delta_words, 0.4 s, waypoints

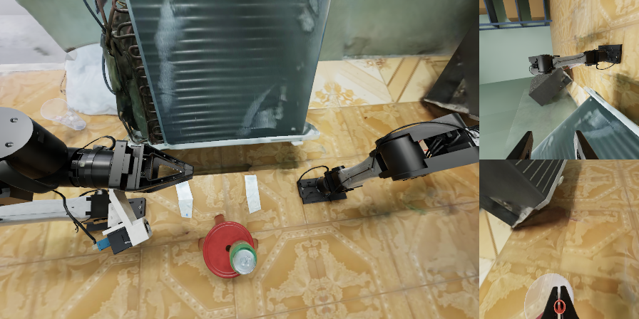R 795 481 248, 79 50 37, 34 16 -93, 5. L -69 292 76, 98 20 2, -20 98 9, 42. Camera 696, 7 94 33, 100 -7 0

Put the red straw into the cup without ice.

R left 1 down 31 away 1 ccw 1 tipright 1 close 5 L right 0 open 1
